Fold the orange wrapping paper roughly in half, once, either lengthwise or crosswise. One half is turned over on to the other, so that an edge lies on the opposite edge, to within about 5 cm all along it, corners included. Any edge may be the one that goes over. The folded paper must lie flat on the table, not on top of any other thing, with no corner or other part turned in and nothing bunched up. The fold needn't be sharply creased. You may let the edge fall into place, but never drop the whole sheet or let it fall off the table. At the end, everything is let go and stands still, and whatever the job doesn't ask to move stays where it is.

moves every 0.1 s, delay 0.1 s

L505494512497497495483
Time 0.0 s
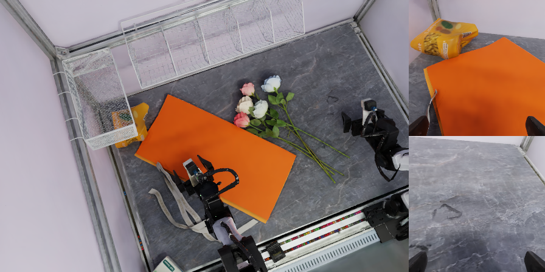C574 R649795358486547587597489521095 L488786305450533580585499553095

L511487524494493490483
L512482528494492489491
L512484528493489487482
L510496522489486485482
L509503518488487486491
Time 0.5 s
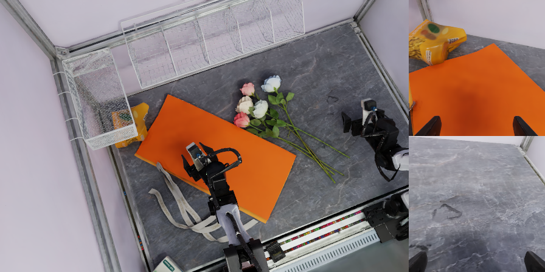C574 R649795358486547587597489521095 L493778317450541577582492557066

L512511521486487485482
L513517520484486484483
L512516519485487485491
L513515519486487485489
L513517519486486485489
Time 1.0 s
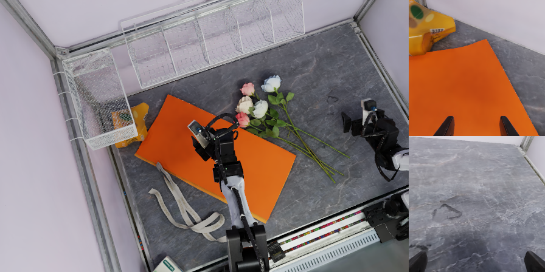C574 R649795358486547587597489521095 L499776331451557565572485568042

L512518517486487487494
L514522517486487486500
L513525512485488486500
L512524512486488487500
L509521502488491491500
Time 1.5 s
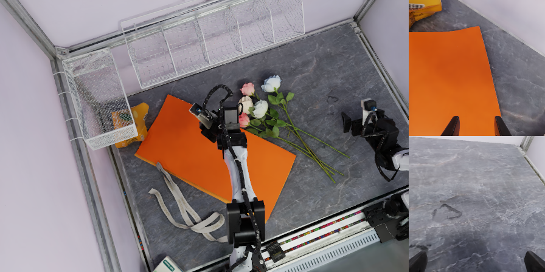C574 R649795358486547587597489521095 L504779345454572553559481578034

L509522497488493491500
L508522495489494492500
L508521499491495492500
L508522498491496493500
L508520496492497494500
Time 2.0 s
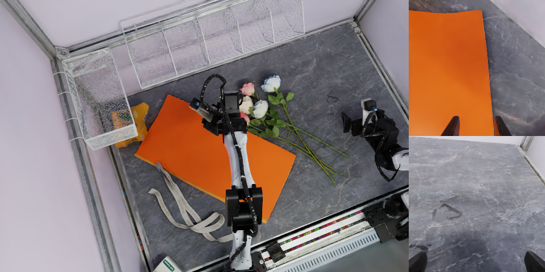C574 R649795358486547587597489521095 L507784350458580543551481584034

L507517498493497495500
L506515497493497496500
L506514499493497496500
L506515498493498496500
L505513495493499497500
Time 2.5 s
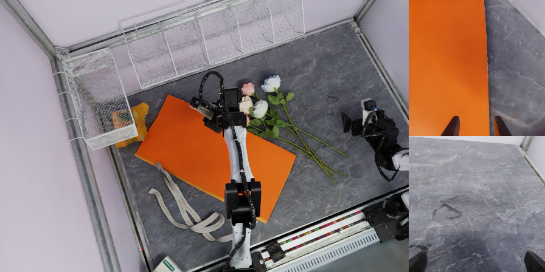C574 R649795358486547587597489521095 L508787352460583539547481586034

L504512492494499498500
L504510492494499499500
L503508493495500499500
L503508494495500499500
L503508494496500499500
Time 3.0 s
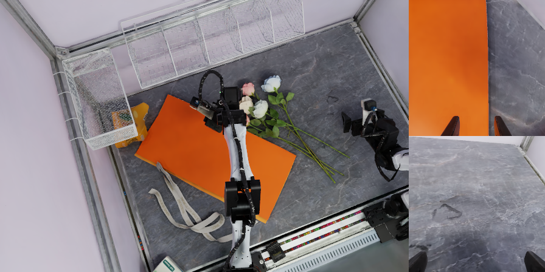C574 R649795358486547587597489521095 L509788352461584537546482587034

L502508494496500499500
L502508494496500500500
L502508494496500500500
L502508494496500500500
L502508494496500500500
L502508494496500500500
L502508494496500500500
L501507494496500500500
L500506496497500500500
L499504497
L499502498
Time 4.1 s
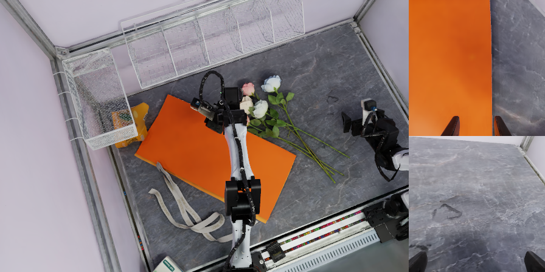C574 R649795358486547587597489521095 L509790351462586535546485588034

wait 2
L503513507495499502500
L507523514492499504500
L508525516491499504500
L507527507491499504500
L501519499493499504500
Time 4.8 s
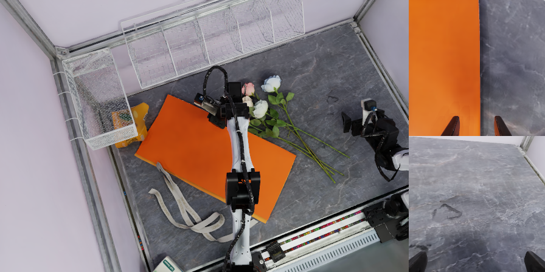C574 R649795358486547587597489521095 L513798357461587531547490588034

L497512499496498504500
L496505500499498504500
L495504502500498503500
L495505501500498503500
L495507501
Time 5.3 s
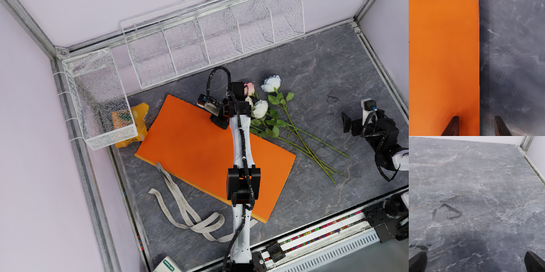C574 R649795358486547587597489521095 L514804356460588526546495588034

L495506502
L495506502
L495506502
L495509502
L495508501
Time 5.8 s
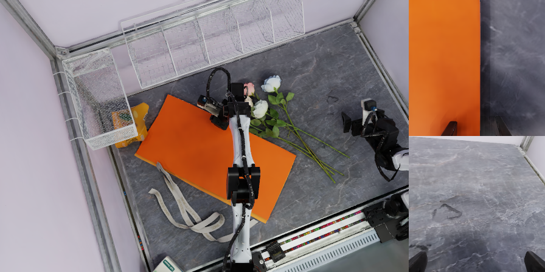C574 R649795358486547587597489521095 L514806357459588525546496589034

L495507501
L495507501
L496507501
L497507501
L497507501
L496507501
L496507501
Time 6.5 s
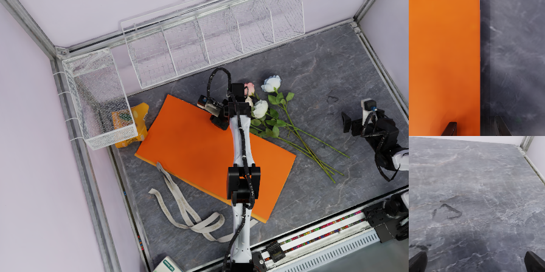C574 R649795358486547587597489521095 L514806357458587526546496589034

L497506501
L499507501
L499507501
L498506501
L498506501
L499506501
L499506501
L499506501
L499506501
L499506501
L499507501501500499482
L498507501500500499482
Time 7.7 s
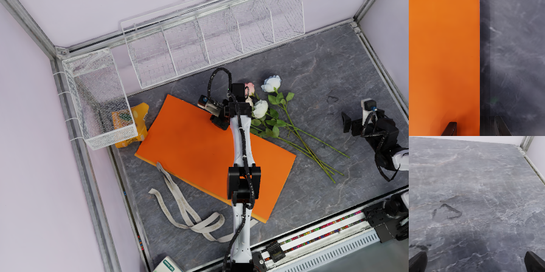C574 R649795358486547587597489521095 L514806357457586525546497589030

L500506502501500498474
L502506504502501497482
L501507501500500497492
L501507500500500497492
L501506500500500497492
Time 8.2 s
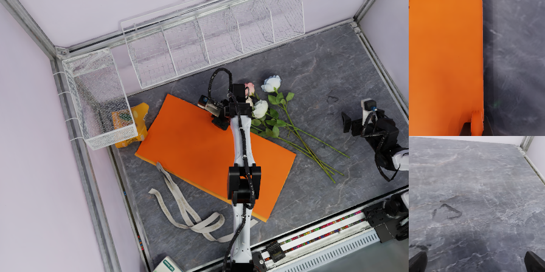C574 R649795358486547587597489521095 L513807357455586526546497589009

L501506500
L501507500
L500506500
L501507500
L501507500
L501507500
L501506500
L500506500
L501506500
L501506500
L499486497505501495492
L498465495511501492492
L496448490515501490492
L494431487517501489492
L492416489521500490492
L493424499520500494492
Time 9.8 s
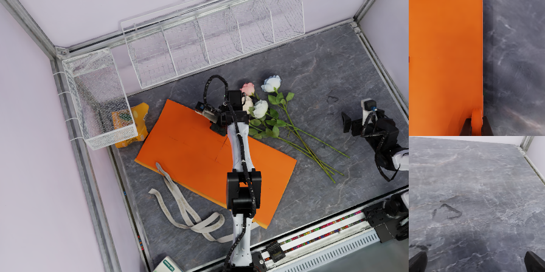C574 R649795358486547587597489521095 L513801350464588532545487588009

L495423498520500495492
L502424504518501495492
L506420504516501494492
L505409508516500495492
L503422505513500496492
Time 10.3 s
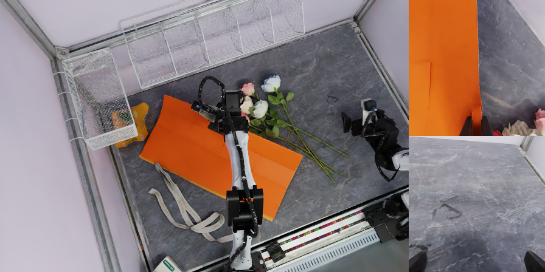C574 R649795358486547587597489521095 L513780350471584546543468585009

L502419500511500497492
L496442483508500498492
L490455474507500498492
L486471467505499499492
L486471478507499499492
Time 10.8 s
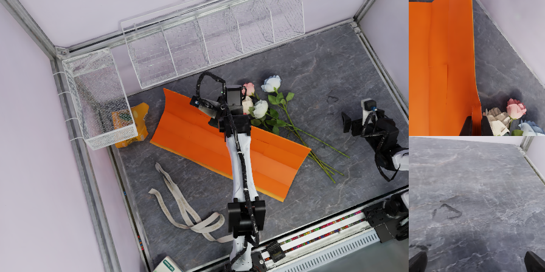C574 R649795358486547587597489521095 L513766348474582551541461583009

L489473489509500500492
L493477494509502501492
L494480494508502501492
L493478495508502502492
L493474497509501502492
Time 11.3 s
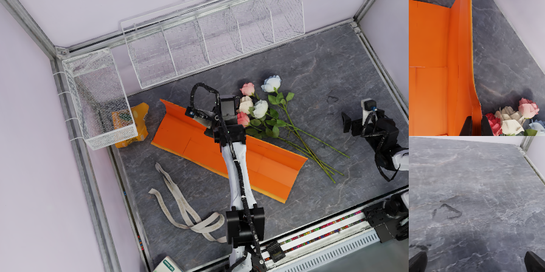C574 R649795358486547587597489521095 L510769342475583550539462584009

L493473497509501502492
L493473497509501502492
L493474497509501502492
L493473498509501502492
L494471500508501502492
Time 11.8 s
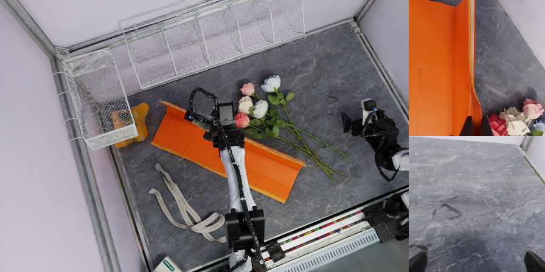C574 R649795358486547587597489521095 L509772340475582551539461583009

L494469501508501502492
L495469501508501502492
L495469501508501502492
L495469501508501502492
L495469500508501502492
